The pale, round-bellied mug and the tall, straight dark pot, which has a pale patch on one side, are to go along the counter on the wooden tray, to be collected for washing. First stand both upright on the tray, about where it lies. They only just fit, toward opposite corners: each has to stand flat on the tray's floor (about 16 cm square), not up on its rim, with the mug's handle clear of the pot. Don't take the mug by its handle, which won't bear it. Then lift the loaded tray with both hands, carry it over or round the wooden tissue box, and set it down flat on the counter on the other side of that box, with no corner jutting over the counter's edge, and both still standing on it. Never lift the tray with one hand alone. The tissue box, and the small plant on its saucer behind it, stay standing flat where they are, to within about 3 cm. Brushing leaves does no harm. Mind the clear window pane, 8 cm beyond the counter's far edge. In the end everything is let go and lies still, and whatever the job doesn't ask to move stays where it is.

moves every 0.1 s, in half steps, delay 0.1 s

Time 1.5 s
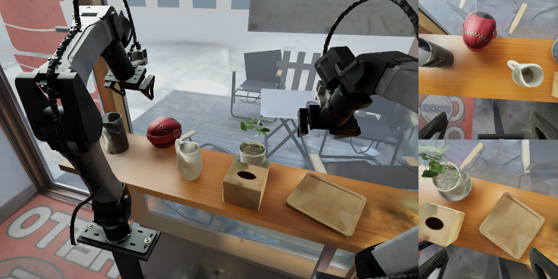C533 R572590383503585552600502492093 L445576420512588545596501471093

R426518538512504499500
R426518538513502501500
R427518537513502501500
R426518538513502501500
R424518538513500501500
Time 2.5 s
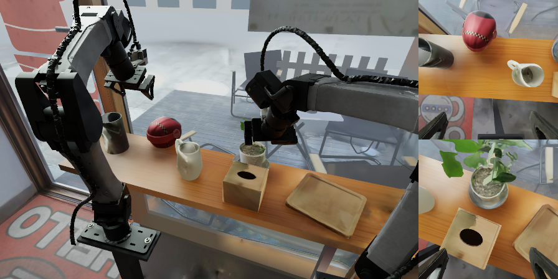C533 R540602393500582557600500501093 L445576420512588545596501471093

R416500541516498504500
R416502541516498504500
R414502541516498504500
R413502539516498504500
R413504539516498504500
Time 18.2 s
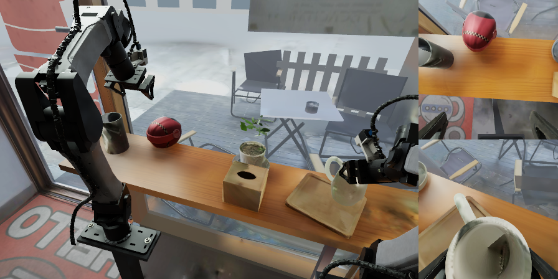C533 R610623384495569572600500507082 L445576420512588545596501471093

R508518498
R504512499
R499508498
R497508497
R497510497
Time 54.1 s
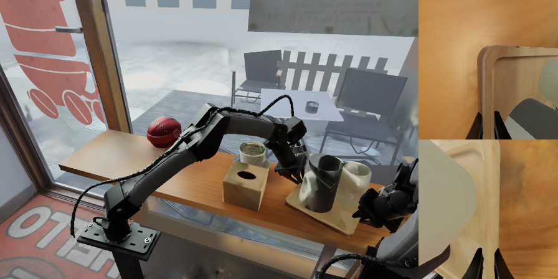C533 R608646362482587545564545438015 L582648399556579477560441446015

R485424550531488508490 L521360509512498470490
R473424535526486511490 L509366493505498474490
R461410524521484515490 L496356480501496475490
R455394519519482515490 L489342476501492475490
R460414522521484515490 L498360480501496475490
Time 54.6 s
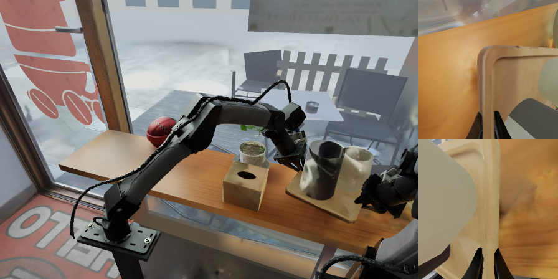C533 R608635365483585549569546444015 L579635401560579484561442446015

R458410520519484515490 L496356480501494475490
R451410516517482516490 L488358474499494475490
R434410517513480517490 L470362473495490476490
R424410524515478516490 L460360478499488475490
R418422532517478516490 L454372486501488475490
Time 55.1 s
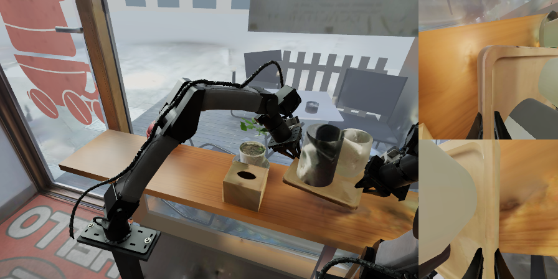C533 R602620366479584549573547451015 L571620399561578490565443450015

R415434537515480516490 L456388490499490475490
R412446540515480515490 L457404494499490473490
R413448544515482515490 L458412499500492471490
R412450548516482512490 L459416503501492468490
R413450554520482511490 L465416508505492467490
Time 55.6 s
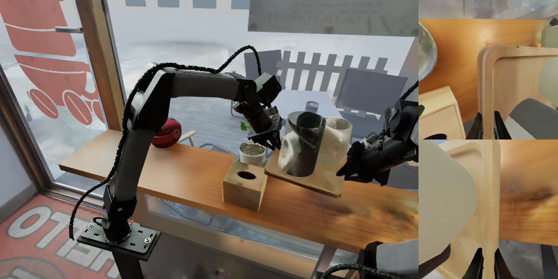C533 R588612368471584545576549458015 L553611398559581495572445458015

R414452562522484510490 L467420516507492467490
R413454566524484510490 L469426521509492466490
R411456573524484510490 L468430526511492466490
R410458578524484512490 L467434530511492466490
R408458580526484511490 L468436534513492465490
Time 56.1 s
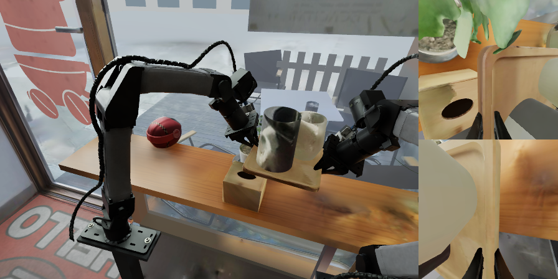C533 R573609371466585541579549464015 L535609398558581499576445465015

R407458583527486513490 L469438536513494465490
R403458584527486513490 L467440538515494465490
R401458584527486515490 L466442541515494466490
R399458585527486515490 L464444541515494466490
R397458583528488517490 L464446541516496468490
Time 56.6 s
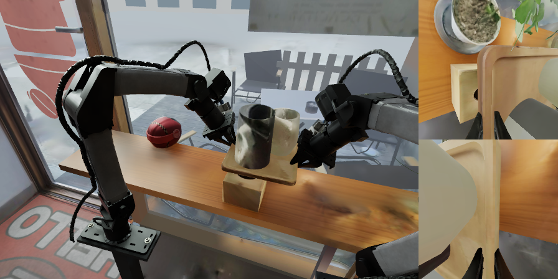C533 R558609377463585538582549471015 L519609401558581504579445472015

R393458583526488518490 L462448540516496468490
R390460581524488520490 L457452539517496470490
R388460580524488520490 L455454540515496473490
R388462580525488522490 L455456540515496473490
R387462578523488523490 L455460540516496475490
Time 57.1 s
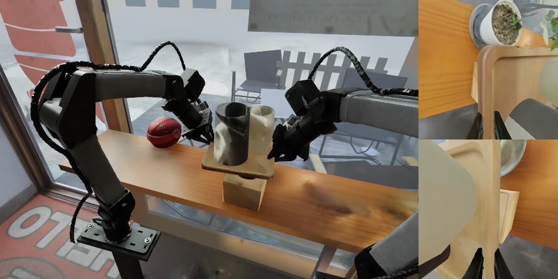C533 R544609384461585535585548479015 L502609405558581510580445478015

R385462579523488523490 L453464538516496475490
R383462577521488523490 L450466537516496475490
R382462575521488523490 L448468538516496475490
R382464575522488525490 L448472538514498477490
R382466573520488526490 L448474538514498477490
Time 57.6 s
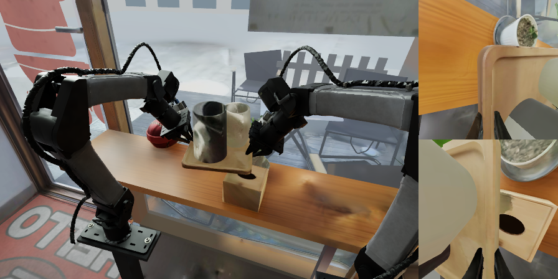C533 R529611391458585532587548486015 L486611408558580515582444485015

R382466575520488526490 L450478537514498477490
R380468576520488526490 L449482533514498477490
R380468576518488526490 L449484533512496478490
R382470575518486526490 L450486535513496480490
R384472575516486527490 L450490537511496480490
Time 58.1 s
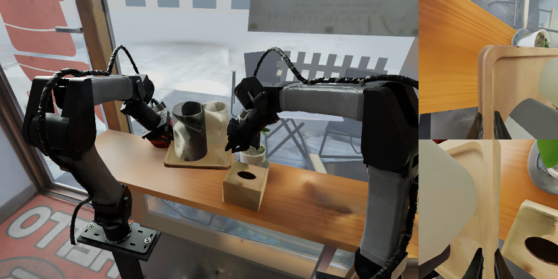C533 R514613400455584530587548495015 L470613413556580522583444492015

R387478570513486525490 L454498534509496479490
R391486569512486526490 L457510533506496477490
R393490568510486526490 L459516532504496478490
R402498572509486524490 L469522536506494477490
R409502576511484524490 L474526541506494477490
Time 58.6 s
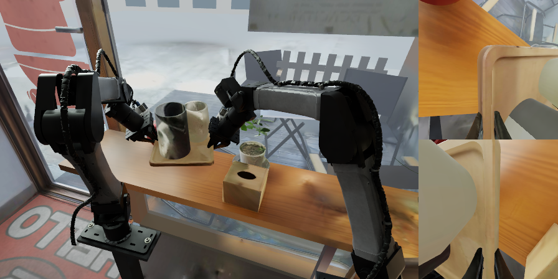C533 R501617410452584526587549504015 L455617419553580528583445499015

R429512579511484524490 L494534545509494479490
R445518578511486524490 L510540549510496478490
R462526577511486524490 L529544550510496478490
R470530577511486524490 L536544552510498478490
R476530577510486526490 L543542554513498480490
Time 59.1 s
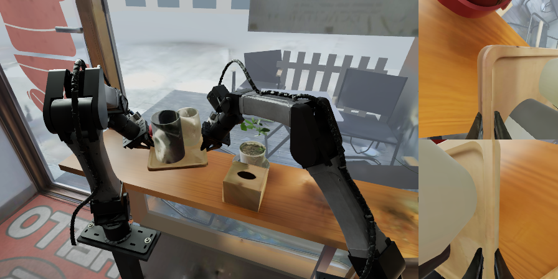C533 R496628421451585521587548511015 L450629426551580533583444507015

R478530575512486526490 L543540554513498482490
R475524565510486526490 L540534547513498482490
R472520556509488524490 L536530540513500482490
R468514542509490524490 L532524532513502482490
R468512532509494524490 L530522527513506482490
